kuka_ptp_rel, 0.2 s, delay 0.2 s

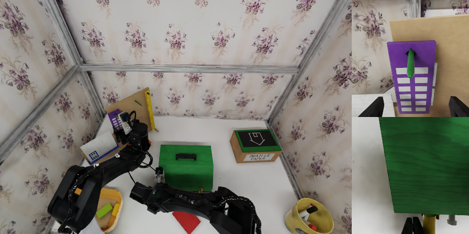R joints 69 127 95 -46 29 63, 236 100 42, 52 0 -86, 6 -100 4, 0. L joints -19 100 60 30 -63 -7, 466 301 248, 71 70 -8, 70 -72 -4, 76. Camera -55 17 851, 69 4 -72, 5 -100 -1

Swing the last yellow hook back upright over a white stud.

R: PTP_REL {A1 -0.08, A2 0.15, A3 0.24, A4 -0.15, A5 0.14, A6 -0.02}
L: GRIP(75.5)
